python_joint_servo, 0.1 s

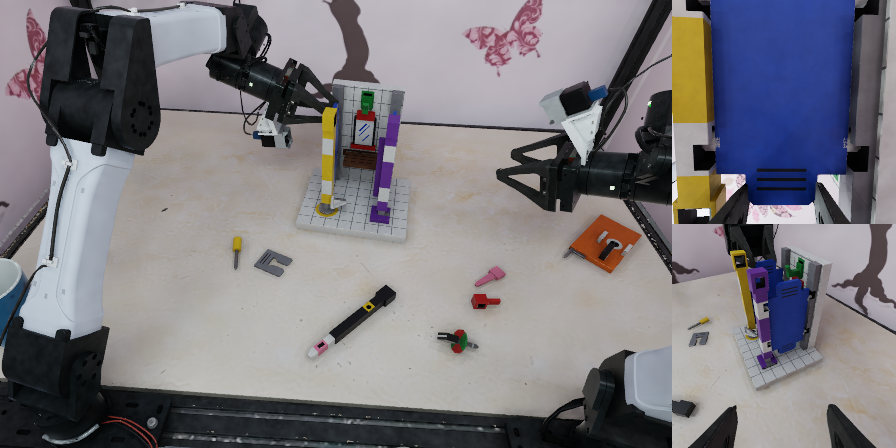R joints -15 73 41 -13 -64 -42, 317 -229 192, 52 80 -31, 84 -55 0, 60. L joints -12 132 119 -58 69 -112, 449 43 192, -9 -94 -34, 100 -9 -1, 44. Camera -193 5 543, 72 2 -69, 5 -100 3
right.servo_j([-0.254, 1.278, 0.723, -0.231, -1.120, -0.735])
right.gripper.move(0.060)
left.servo_j([-0.210, 2.310, 2.085, -1.006, 1.212, -1.947])
left.gripper.move(0.044)

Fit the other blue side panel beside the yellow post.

left.servo_j([-0.207, 2.315, 2.085, -1.011, 1.204, -1.951])
left.gripper.move(0.042)
